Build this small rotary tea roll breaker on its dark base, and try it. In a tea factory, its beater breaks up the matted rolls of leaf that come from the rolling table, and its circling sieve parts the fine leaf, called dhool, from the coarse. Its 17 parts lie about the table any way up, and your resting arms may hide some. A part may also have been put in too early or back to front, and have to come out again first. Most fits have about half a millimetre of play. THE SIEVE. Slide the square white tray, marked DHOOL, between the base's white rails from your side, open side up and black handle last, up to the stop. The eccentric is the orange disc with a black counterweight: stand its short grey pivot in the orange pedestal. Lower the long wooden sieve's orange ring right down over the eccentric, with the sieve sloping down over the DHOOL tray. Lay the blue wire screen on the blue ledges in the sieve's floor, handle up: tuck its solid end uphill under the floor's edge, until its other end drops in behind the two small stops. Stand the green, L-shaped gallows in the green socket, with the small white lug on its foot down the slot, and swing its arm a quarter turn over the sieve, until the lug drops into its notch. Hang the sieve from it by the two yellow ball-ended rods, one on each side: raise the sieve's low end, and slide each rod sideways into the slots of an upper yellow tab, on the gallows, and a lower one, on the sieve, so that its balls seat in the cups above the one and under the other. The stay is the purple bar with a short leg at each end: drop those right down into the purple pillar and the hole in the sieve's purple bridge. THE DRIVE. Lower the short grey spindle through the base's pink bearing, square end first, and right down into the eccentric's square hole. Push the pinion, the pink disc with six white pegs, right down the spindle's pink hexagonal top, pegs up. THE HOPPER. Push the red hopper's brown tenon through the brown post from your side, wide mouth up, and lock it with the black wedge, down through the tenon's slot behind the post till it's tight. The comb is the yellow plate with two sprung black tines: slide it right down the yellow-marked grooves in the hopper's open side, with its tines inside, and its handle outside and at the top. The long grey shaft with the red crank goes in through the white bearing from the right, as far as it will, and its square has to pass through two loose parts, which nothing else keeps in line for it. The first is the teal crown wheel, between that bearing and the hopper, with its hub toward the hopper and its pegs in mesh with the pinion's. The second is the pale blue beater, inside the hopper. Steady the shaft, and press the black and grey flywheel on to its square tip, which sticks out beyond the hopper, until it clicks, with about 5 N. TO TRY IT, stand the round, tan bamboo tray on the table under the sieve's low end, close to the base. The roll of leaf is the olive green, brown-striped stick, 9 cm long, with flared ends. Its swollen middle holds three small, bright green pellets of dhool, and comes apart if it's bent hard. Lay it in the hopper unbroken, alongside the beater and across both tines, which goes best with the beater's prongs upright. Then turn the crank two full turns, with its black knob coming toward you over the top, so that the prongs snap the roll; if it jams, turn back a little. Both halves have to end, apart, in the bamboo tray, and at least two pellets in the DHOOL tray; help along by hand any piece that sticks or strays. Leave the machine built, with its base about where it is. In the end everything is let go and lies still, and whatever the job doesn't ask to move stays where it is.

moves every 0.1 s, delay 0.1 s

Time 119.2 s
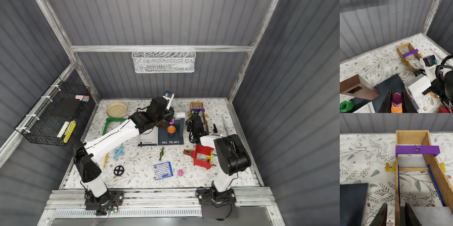C551 R541703389502554584600500498024 L502647374543549576587499451012

L504503502
L504506503
L504507503
L504507503
L504506503
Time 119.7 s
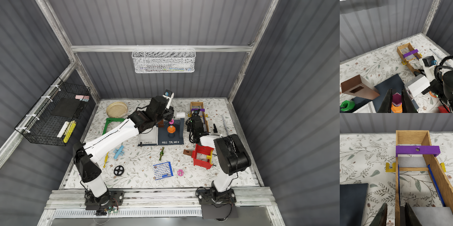C551 R541703389502554584600500498024 L502647374543549576587499451012

L503505503
L502502503
L502498501
L501497501
L501497500
